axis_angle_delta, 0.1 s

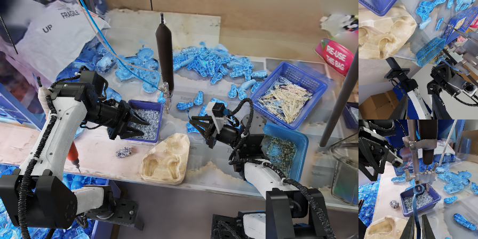R 277 -23 209, 32 94 -7, 94 -33 -9, 11. L 218 124 231, 12 -77 -63, 69 -39 61, 32. Camera -78 -44 851, 48 9 -87, 16 -99 -2

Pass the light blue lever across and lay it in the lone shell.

right position: -6.8 2.3 3.6; rotation: 0.06 -0.88 0.47 24.8; gripper: 0.0
left position: -2.8 -3.4 5.4; rotation: -0.84 0.47 0.28 19.5; gripper: 3.1
